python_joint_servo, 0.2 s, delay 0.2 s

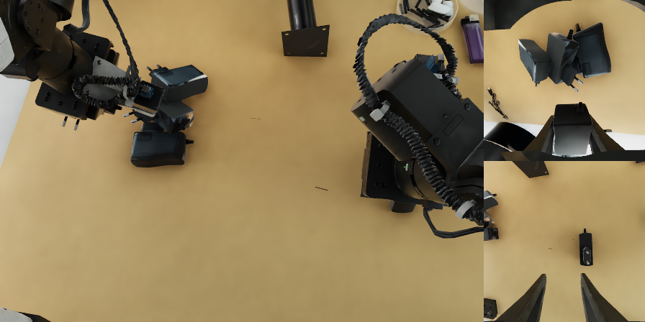R joints 48 77 57 -47 10 51, 223 -105 131, 38 16 -91, -5 -98 -20, 48. L joints -8 97 72 -53 1 101, 347 262 102, 22 -5 -98, -93 31 -22, 43. Camera -4 0 701, 38 10 -92, 3 -99 -10
right.servo_j([0.843, 1.337, 0.987, -0.827, 0.179, 0.893])
right.gripper.move(0.048)
left.servo_j([-0.132, 1.686, 1.255, -0.922, 0.014, 1.755])
left.gripper.move(0.043)

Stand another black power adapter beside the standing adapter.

right.servo_j([1.062, 1.314, 0.885, -0.582, 0.439, 1.287])
left.servo_j([-0.199, 1.504, 1.183, -0.841, 0.137, 1.440])
left.gripper.move(0.039)
